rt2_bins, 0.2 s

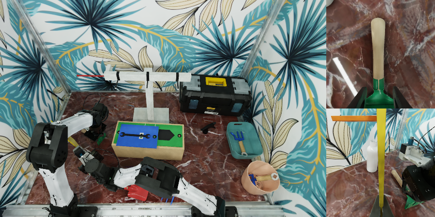R 250 300 106, 70 70 -14, 72 -69 12, 4. L 383 291 32, 18 29 -94, 90 -43 4, 41. Camera -108 -64 896, 62 -2 -78, 0 -100 2

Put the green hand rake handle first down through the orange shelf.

0 128 128 128 128 128 128 255 129 129 124 128 128 128 142
